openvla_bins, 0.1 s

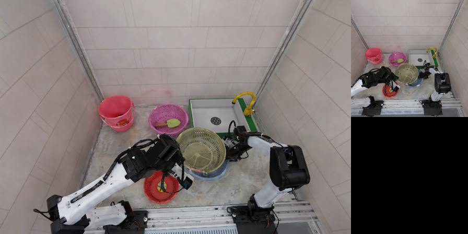R 270 245 918, -51 59 63, -86 -29 -42, 44. L 26 184 670, 56 17 81, 60 -76 -26, 15. Camera 909, 1 -65 -76

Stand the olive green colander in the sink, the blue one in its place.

132 123 122 128 128 128 121 132 122 135 128 125 125 0
